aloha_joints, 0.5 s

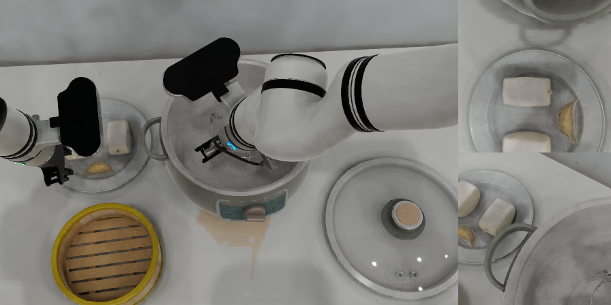R joints 98 97 -7 60 101 -29 -133, 453 14 127, 36 19 -91, 48 -88 0, 4. L joints -57 -84 143 53 -78 -53 60, 474 261 82, 26 -1 -96, -96 -1 -26, 26. Camera 112 37 796, 44 -5 -90, -12 -99 0
[-0.996, -1.460, 2.504, 0.923, -1.353, -0.917, 1.043, 0.42, 1.716, 1.699, -0.127, 1.045, 1.763, -0.501, -2.328, 0.06]

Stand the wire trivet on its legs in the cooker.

[-0.996, -1.461, 2.504, 0.922, -1.354, -0.919, 1.043, 0.44, 1.661, 1.775, -0.118, 0.938, 1.774, -0.494, -2.389, 0.00]
